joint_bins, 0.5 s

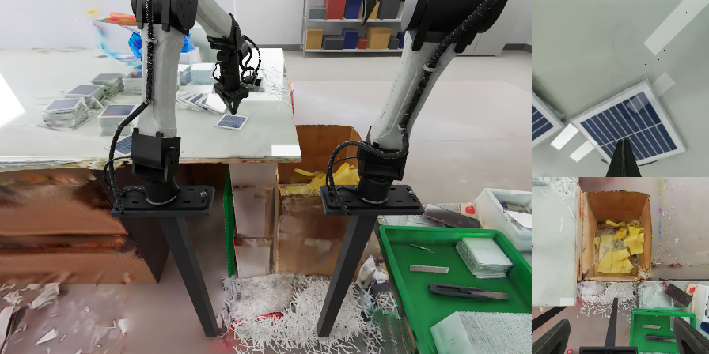R joints -12 77 100 -85 -6 -12, 272 -272 1104, 47 -1 -88, 1 -100 1, 92. L joints -18 119 86 -50 -3 30, 398 111 818, 13 1 -99, -73 -67 -10, 0. Camera -413 4 1205, 77 0 -64, 0 -100 0

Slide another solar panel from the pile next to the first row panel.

128 128 128 128 128 128 252 123 141 133 137 128 123 0
